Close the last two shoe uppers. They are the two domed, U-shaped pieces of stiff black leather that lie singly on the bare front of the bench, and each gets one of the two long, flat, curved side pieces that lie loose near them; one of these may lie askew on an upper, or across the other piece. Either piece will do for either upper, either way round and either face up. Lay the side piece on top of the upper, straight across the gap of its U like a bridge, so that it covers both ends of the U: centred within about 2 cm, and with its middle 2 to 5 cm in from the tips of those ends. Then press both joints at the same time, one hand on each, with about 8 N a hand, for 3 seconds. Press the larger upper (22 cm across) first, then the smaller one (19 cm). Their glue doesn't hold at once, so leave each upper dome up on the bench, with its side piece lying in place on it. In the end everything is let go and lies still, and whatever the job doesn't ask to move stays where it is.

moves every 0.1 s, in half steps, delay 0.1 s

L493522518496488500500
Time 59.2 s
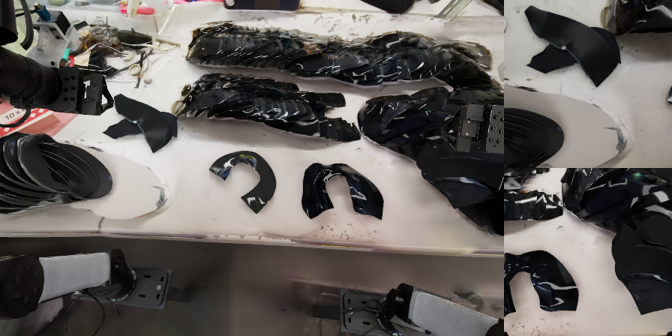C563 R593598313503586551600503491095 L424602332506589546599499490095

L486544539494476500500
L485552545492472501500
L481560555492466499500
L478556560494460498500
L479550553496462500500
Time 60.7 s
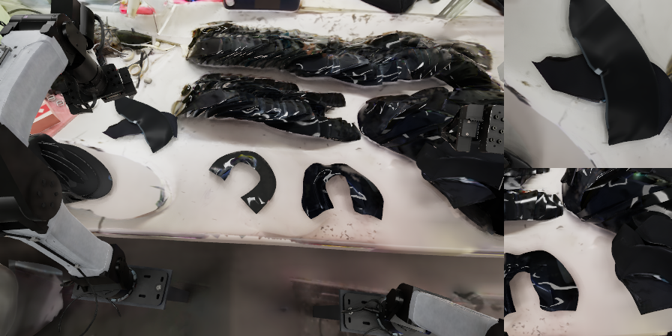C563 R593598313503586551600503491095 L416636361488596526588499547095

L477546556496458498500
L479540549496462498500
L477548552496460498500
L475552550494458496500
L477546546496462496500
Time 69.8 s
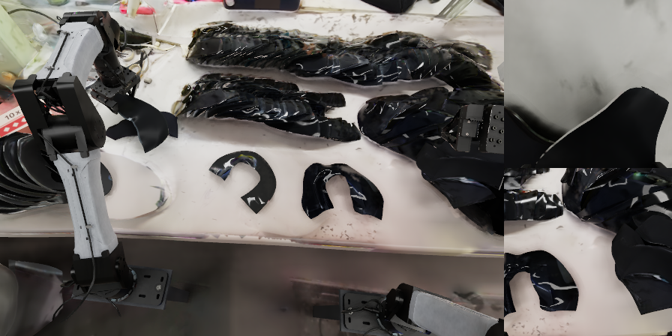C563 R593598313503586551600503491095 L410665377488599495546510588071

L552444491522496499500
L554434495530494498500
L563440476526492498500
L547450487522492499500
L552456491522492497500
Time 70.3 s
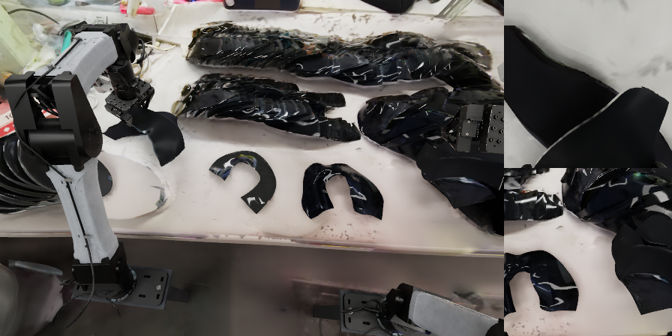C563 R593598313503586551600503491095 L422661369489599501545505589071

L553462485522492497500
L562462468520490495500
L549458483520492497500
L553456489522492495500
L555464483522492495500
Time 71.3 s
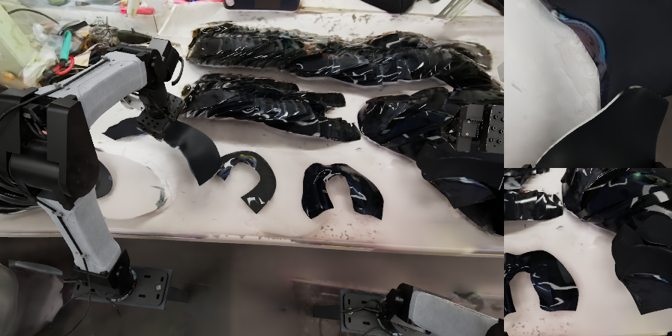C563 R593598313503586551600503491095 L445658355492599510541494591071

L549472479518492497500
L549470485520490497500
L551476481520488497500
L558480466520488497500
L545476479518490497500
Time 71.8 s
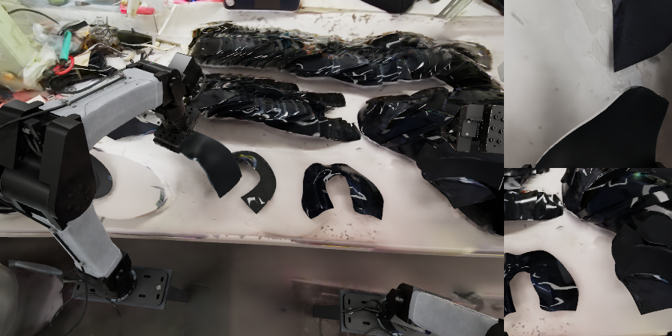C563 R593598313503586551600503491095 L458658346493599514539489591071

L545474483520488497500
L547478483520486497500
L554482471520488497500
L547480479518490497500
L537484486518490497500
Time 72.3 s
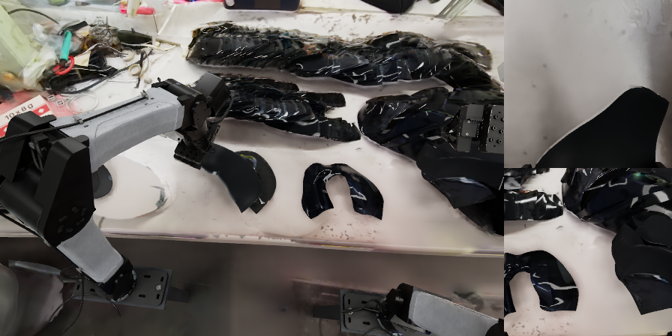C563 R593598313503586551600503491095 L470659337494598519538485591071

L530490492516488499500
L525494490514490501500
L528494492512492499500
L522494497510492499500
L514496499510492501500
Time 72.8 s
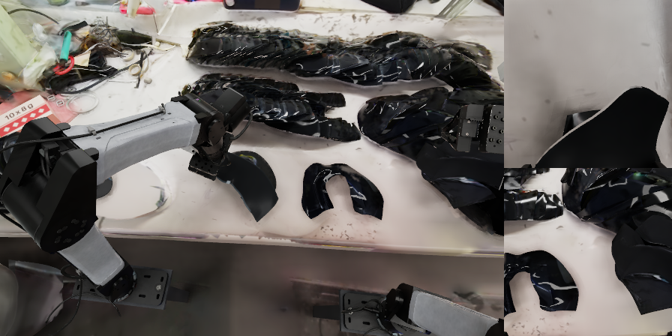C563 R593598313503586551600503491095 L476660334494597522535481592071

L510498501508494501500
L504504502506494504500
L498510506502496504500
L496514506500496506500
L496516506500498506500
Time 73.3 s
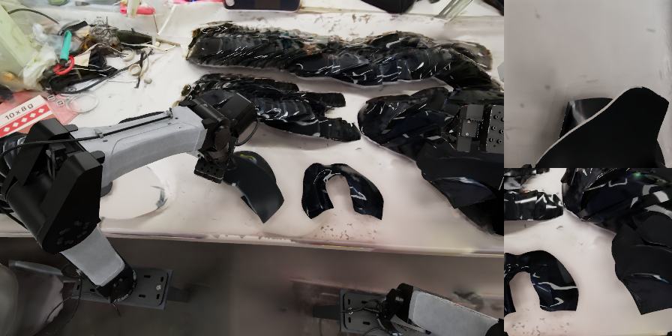C563 R593598313503586551600503491095 L478662333493597522533481592071

L496508506
L497498508
L499494508
L497494508
L497494508
L497494508
L498494506
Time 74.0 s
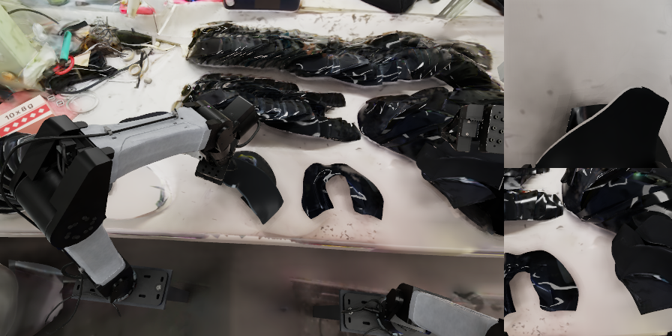C563 R593598313503586551600503491095 L478663333492597522533482593071

L498496506
L500496504
L500496502
L500496502
hold
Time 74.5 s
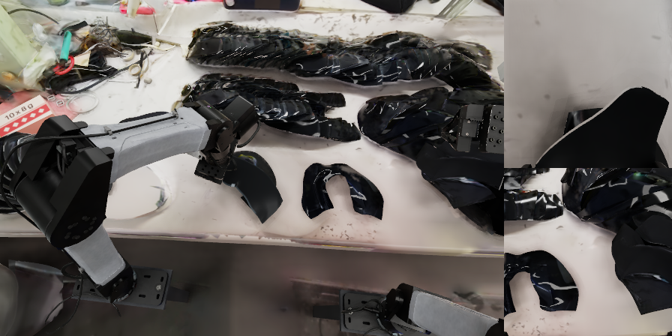C563 R593598313503586551600503491095 L478663333491597523533481593071

hold
L502496500
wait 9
L498502502498498502500
L498506502496498504500
L498510502496498506500
L496516500494498506500
L494522498495498508500
L494522496493500508500
L494518498494500506514
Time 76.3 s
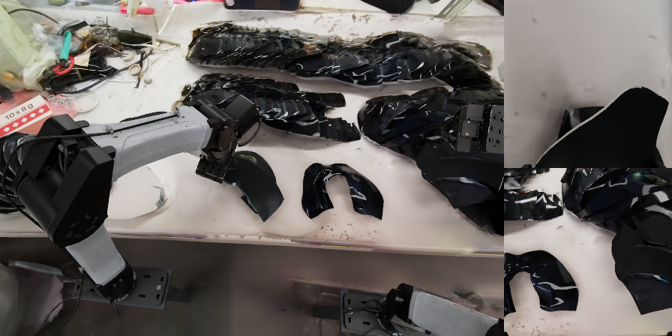C563 R593598313503586551600503491095 L478663334490597523532482593071

L496516498494500506511
L496514498496500506506
L496514498496500504500
L494514496496500504500
L496508498
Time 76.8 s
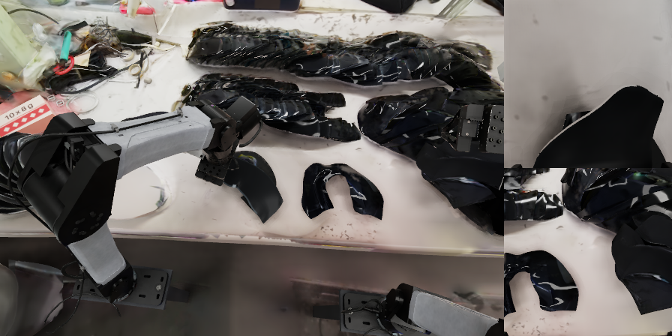C563 R593598313503586551600503491095 L478664334489597522532483593082

L496496498500500500500
L498482498504500498500
L498452500513500491500
L498422502521502485500
L482420507519516485500
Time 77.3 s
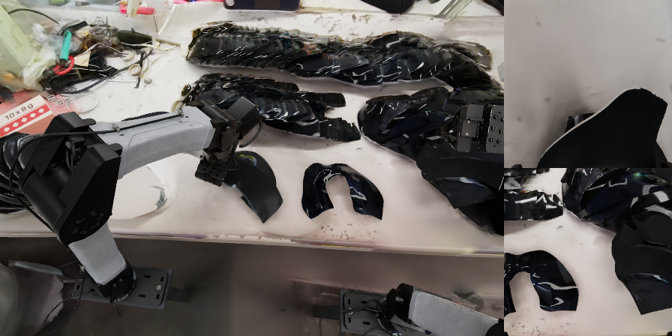C563 R593598313503586551600503491095 L478661334490597524532480593082

L466436508513532489500
L452476507502546500513
L446500509496554504513
L455506511494560504507
L463504512494564500500
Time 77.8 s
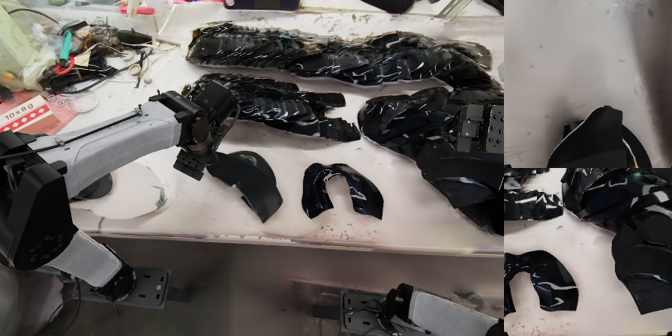C563 R593598313503586551600503491095 L468655336496596527550478584094

L467498514498566500500
L467498514498568500500
L467498514500568500500
L465498518500568500500
L465498518502568500500
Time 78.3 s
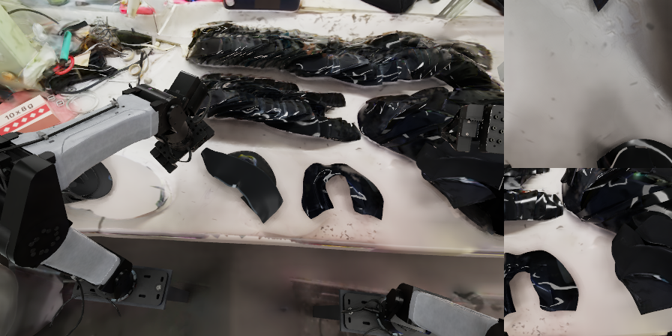C563 R593598313503586551600503491095 L459656339500598522576486563094

L467498520502568502500
L469500520502568502500
L469502522504568502500
L468504526504568504500
L468504530504568504500
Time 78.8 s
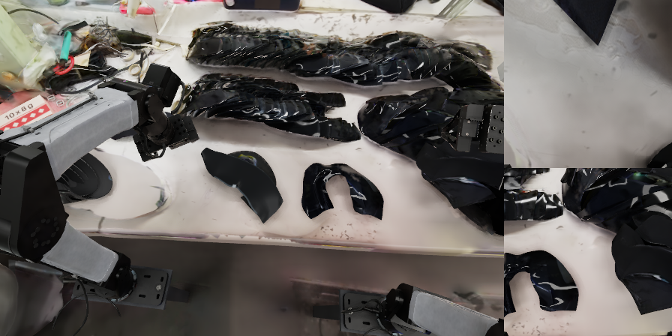C563 R593598313503586551600503491095 L449657342503598519594490533094

L470502536506568504500
L470498538508568501500
L470496538508568501500
L470496540510566501500
L470498540510566501500
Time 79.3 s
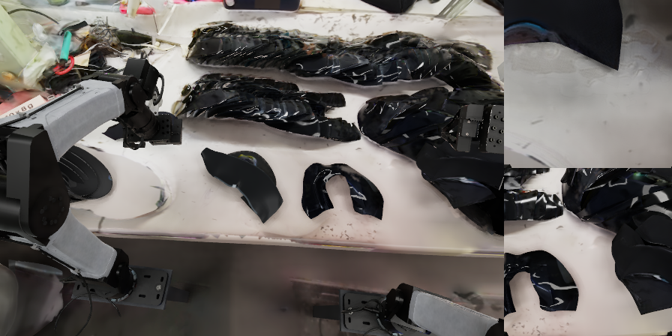C563 R593598313503586551600503491095 L440659347504599517600496498094

L470498540512566501500
L471498542512566499500
L471498544512566499500
L473498546514566499500
L473498546514568499500
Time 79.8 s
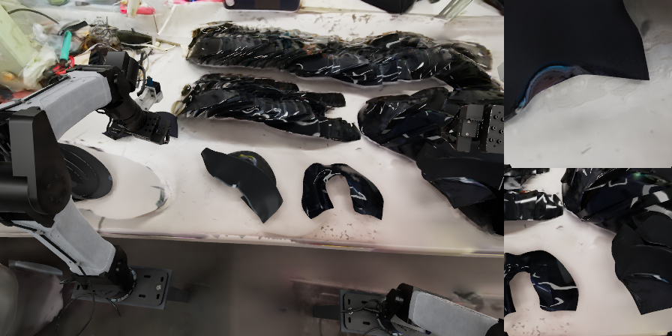C563 R593598313503586551600503491095 L432661352506598516593500464094

L473498546516568497500
L473496548516566497500
L475498548516566495500
L477498548516566495500
L479498545516564495500
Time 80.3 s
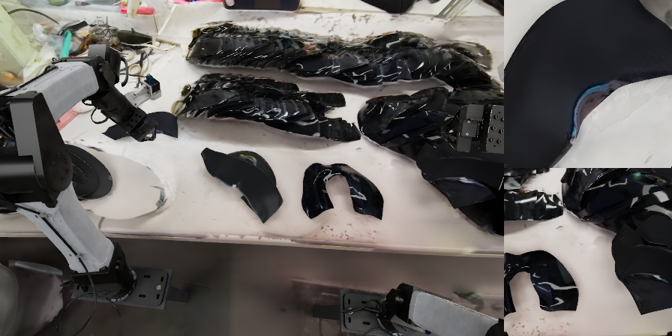C563 R593598313503586551600503491095 L423662360510598517575504433094

L482498539516556493500
L490496533514550493500
L500494524511536491500
L503494522511530491500
L503494520511526489500
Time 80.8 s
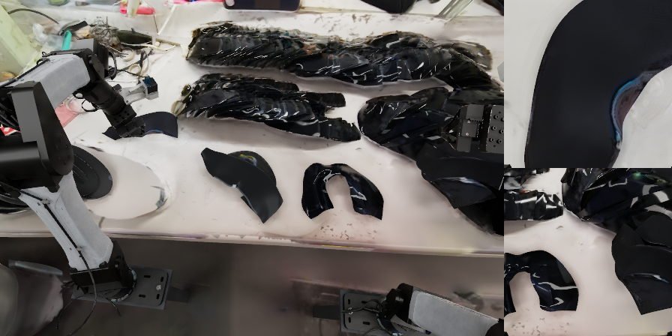C563 R593598313503586551600503491095 L419663364513598517555507417094

L500494524511524489500
L496494524509524489500
L498494524509524489500
L499496522509524489500
L505496516509518489500
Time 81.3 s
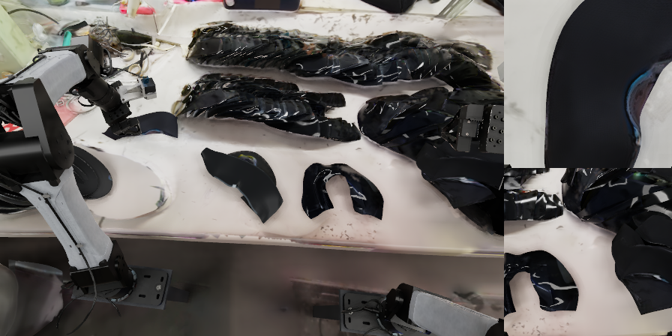C563 R593598313503586551600503491095 L416664367516597517545509411094

L507494512507512490500
L511492509507508490500
L511492511507506490500
L511494511507504490500
L509494511507504490500
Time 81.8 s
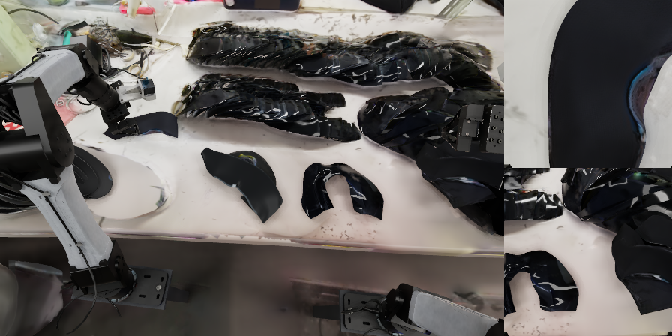C563 R593598313503586551600503491095 L416664367517597517541509409094

L507494512507502490500
L505494510506502494500
L503496510504500496500
L502498506
hold
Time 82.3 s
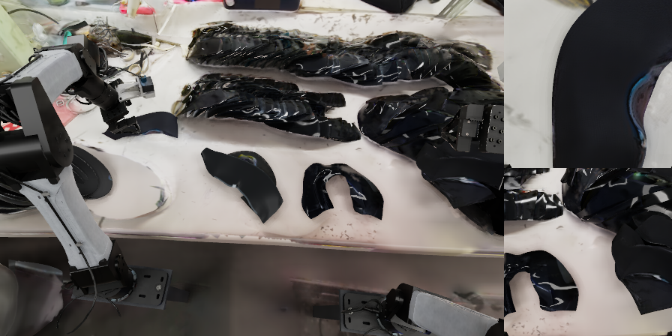C563 R593598313503586551600503491095 L417663368522596519541509409094

hold
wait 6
L502518494496500500500
L501532490492500501500
L501542490490500501500
L501546488488500499500
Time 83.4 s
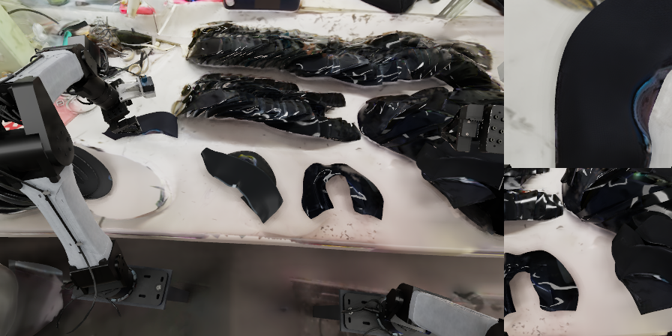C563 R593598313503586551600503491095 L417666368522596518541508409094

L501540490488500501500
L501534492490500501500
L500526494492500501500
L498520496
L498512498
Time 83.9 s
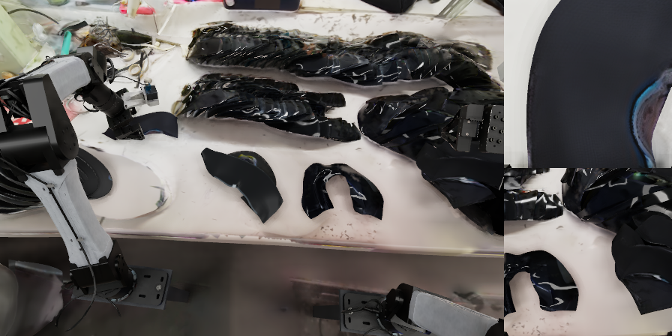C563 R593598313503586551600503491095 L417673367523597512541501409094

L498508500
L498506500498500502495
L500506498496500502495
L500506498496500502492
L498504498498500502492
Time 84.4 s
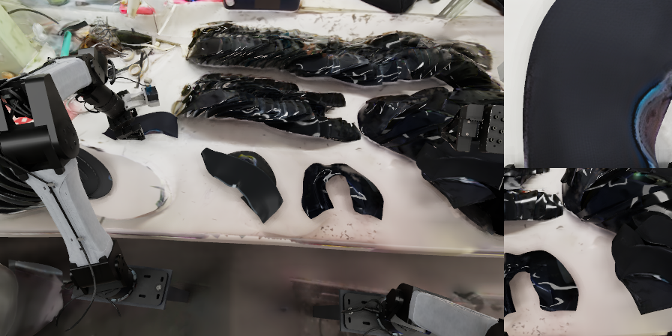C563 R593598313503586551600503491095 L417673367524596512541501409088

L498504498498500502492
L498504498498500502492
L498504498498500502492
L498504498498500502492
L498504496498500502492
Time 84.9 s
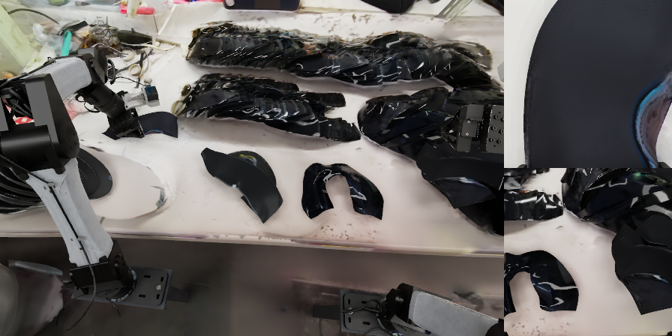C563 R593598313503586551600503491095 L417673367524596512541501409074

L498504496498500502492
L496504496498500502495
L496504496498500502495
L498496496498500502506
L498488498
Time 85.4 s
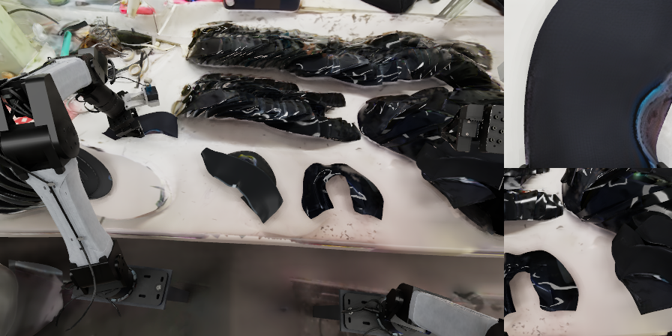C563 R593598313503586551600503491095 L417673367523596512541501409073

L504468496
L508448494
L525420488
L541392485
L539402490
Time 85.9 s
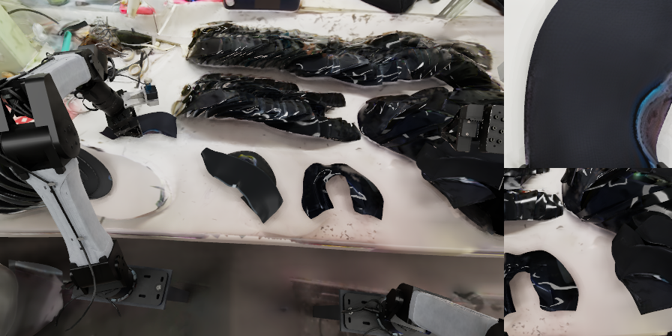C563 R593598313503586551600503491095 L418670365521598507541498409073

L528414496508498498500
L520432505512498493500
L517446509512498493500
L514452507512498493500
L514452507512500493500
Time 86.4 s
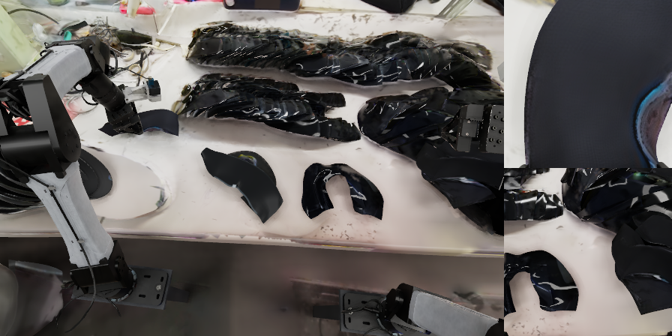C563 R593598313503586551600503491095 L420664364520598506541497409073

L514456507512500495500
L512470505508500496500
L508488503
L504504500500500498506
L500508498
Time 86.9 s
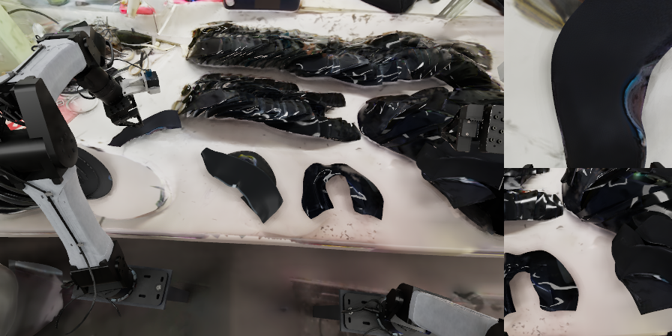C563 R593598313503586551600503491095 L422658365522597512541502409068

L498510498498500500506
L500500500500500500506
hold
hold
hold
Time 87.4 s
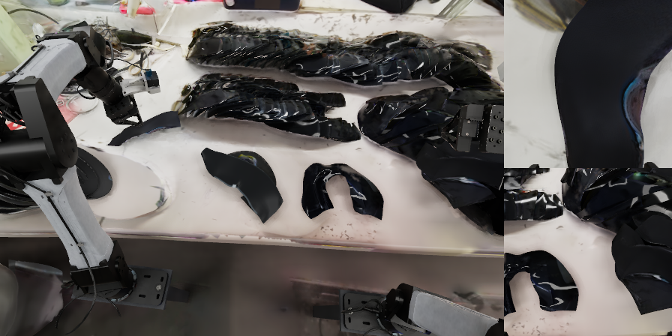C563 R593598313503586551600503491095 L422658365522597512541502409062

hold
L489506491496494498532
L481510483492492497532
L477514477490488495517
L479514479490490495500
L481516479490490497500
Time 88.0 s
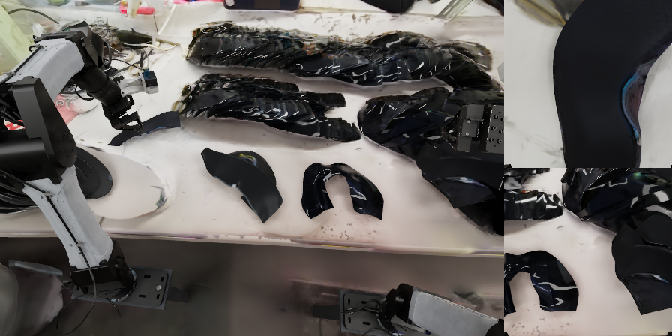C563 R593598313503586551600503491095 L420658364523597511544500410094

L485518477490492497500
L486520475488492495500
L482522473488492495500
L482522475488490495500
L484524475488492495500
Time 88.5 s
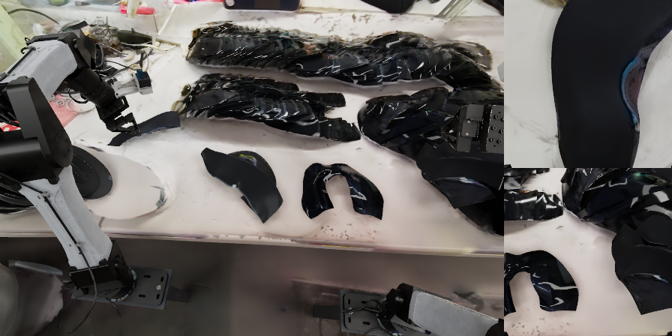C563 R593598313503586551600503491095 L418658362525596510548496412094

L491522479490494497500
L495520480490496497500
L497520482492498497500
L497518484492498497500
L495518486492498499500
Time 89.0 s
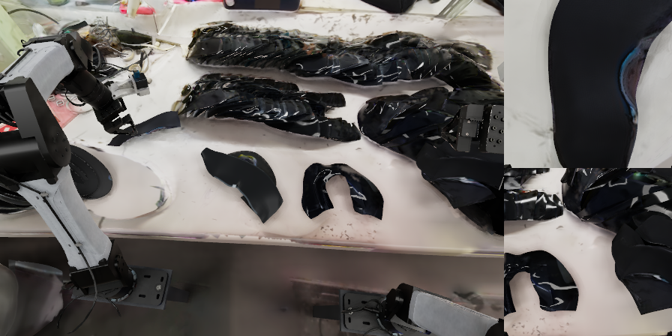C563 R593598313503586551600503491095 L417659361526596509550494413094

L495518486492498499500
L495516488494498498500
L497516490494498498500
L500512494
L500508498
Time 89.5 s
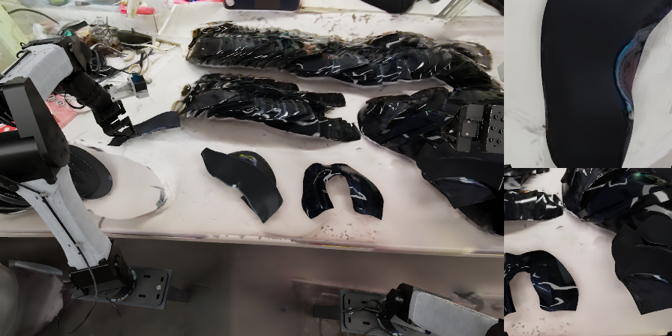C563 R593598313503586551600503491095 L416660360526596506551492414094

L500506500
hold
hold
hold
hold
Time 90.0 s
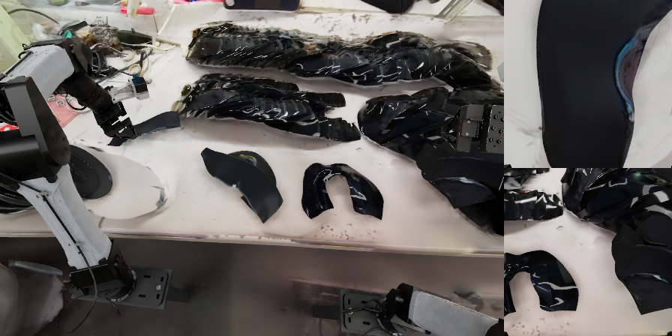C563 R593598313503586551600503491095 L416661360526596505551491414094

L498518502496500500500
L498536502492500501500
L498544502490500499500
L496540504492500501500
L497526508496500502500
L495518512500502502500
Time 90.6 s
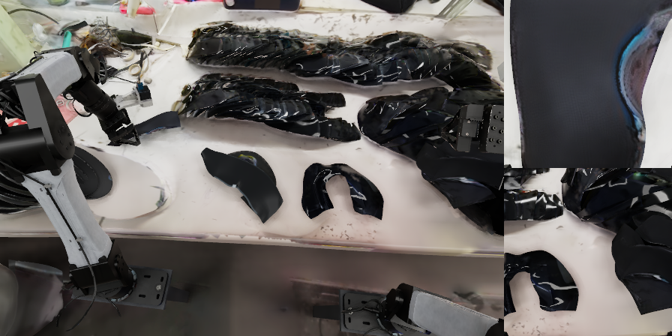C563 R593598313503586551600503491095 L417669358528596497551482416094

L495514514500502502500
L495514516
L495512514
L495512510500502504500
L495512510500502504495
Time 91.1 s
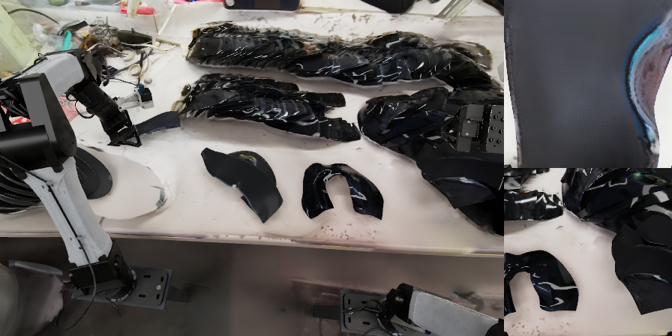C563 R593598313503586551600503491095 L417670358529596496551481416094

L497512510500502504495
L497512508500502504492
L496512506500502504492
L496510504500502502492
L498510500500500502492
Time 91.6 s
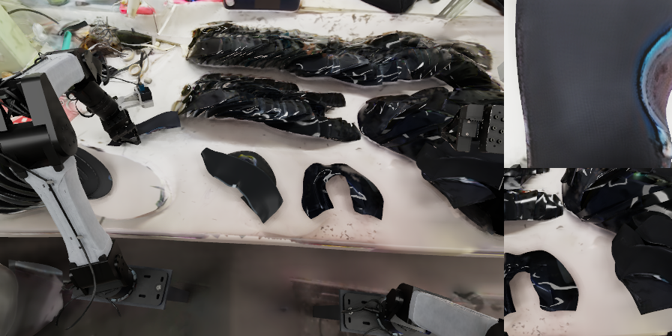C563 R593598313503586551600503491095 L416671360528596497551483416081

L498508498498500502492
L500508496498500500492
L500506494496500500492
L501506492496500500492
L503506490496500500492
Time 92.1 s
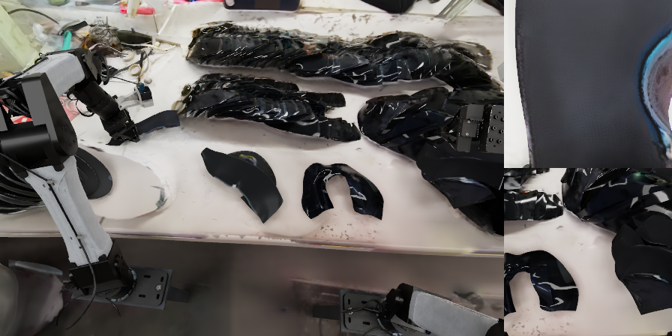C563 R593598313503586551600503491095 L416671361527596499551485415069

L501506490496500500492
L499506490496500498495
L501504490496500500495
L499496486496500500506
L499486484
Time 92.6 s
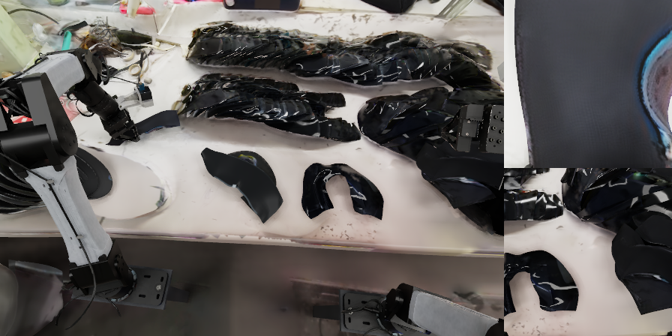C563 R593598313503586551600503491095 L416671361527596499551485415068

L494468472
L494450460
L493422446
L490394437
L492400460
L493416484510504501500
L496442496510504501500
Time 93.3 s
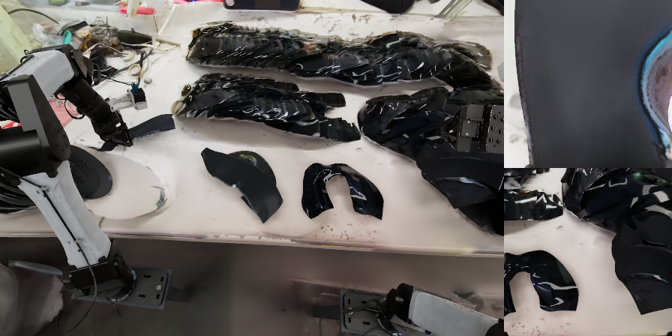C563 R593598313503586551600503491095 L415663352528596492552478417068

L496456502510504501500
L495458508514502503500
L493458512514502503500
L493460512514502503500
L495466512512502503500
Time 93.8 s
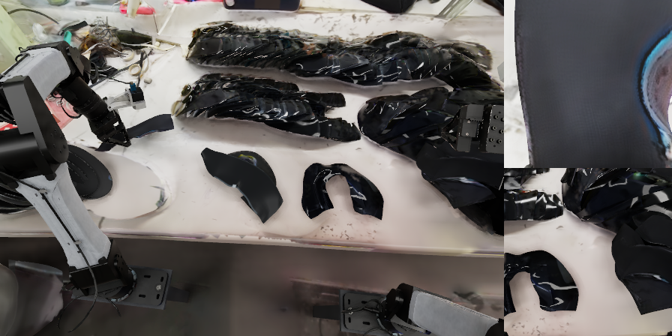C563 R593598313503586551600503491095 L415661351528596493551479417068

L499478510508502501500
L500492506
hold
hold
hold
